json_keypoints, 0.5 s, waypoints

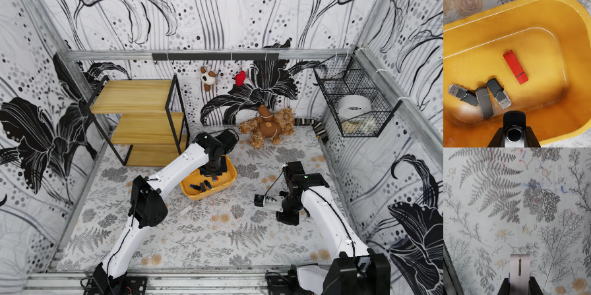R 198 -255 115, 4 20 -98, 98 -21 -1, 16. L 389 -21 106, 23 3 -97, 11 -99 -1, 18. Camera -111 -72 883, 63 2 -78, 0 -100 -3
{"right": {"points": [193.4, -278.5, 232.7, 180.3, -250.9, 115.3, 215.4, -258.6, 115.0]}, "left": {"points": [361.2, -24.5, 222.9, 391.1, -39.4, 106.1, 386.8, -1.8, 106.4]}}

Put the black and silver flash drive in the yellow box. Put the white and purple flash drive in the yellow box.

{"right": {"points": [193.6, -278.3, 232.5, 188.1, -252.4, 115.1, 207.6, -256.7, 114.9]}, "left": {"points": [412.3, -30.3, 178.5, 449.4, -52.8, 66.2, 450.9, -32.9, 64.5]}}
